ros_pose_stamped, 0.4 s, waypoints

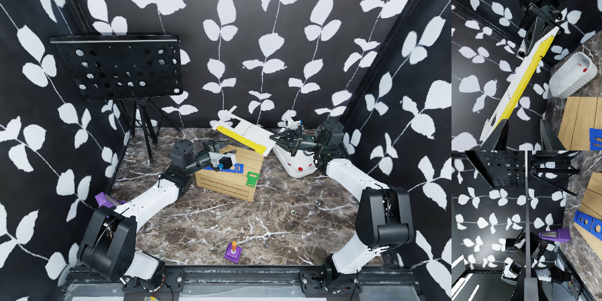R 391 -106 311, 17 99 1, 3 0 -100, 4. L 362 41 296, 51 -86 -2, -47 -26 -84, 34. Camera -120 63 871, 63 0 -78, 1 -100 1
right_pose: {position: {x: 0.3913, y: -0.1056, z: 0.3112}, orientation: {x: -0.703, y: 0.051, z: -0.068, w: 0.706}}
right_gripper: {position: 0.0040}
left_pose: {position: {x: 0.3620, y: 0.0412, z: 0.2965}, orientation: {x: 0.375, y: -0.608, z: 0.699, w: 0.012}}
left_gripper: {position: 0.0337}

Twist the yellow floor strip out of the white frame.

right_pose: {position: {x: 0.3920, y: -0.1065, z: 0.3014}, orientation: {x: -0.704, y: 0.069, z: -0.047, w: 0.705}}
right_gripper: {position: 0.0000}
left_pose: {position: {x: 0.3615, y: 0.0427, z: 0.2980}, orientation: {x: 0.375, y: -0.608, z: 0.700, w: 0.008}}
left_gripper: {position: 0.0343}
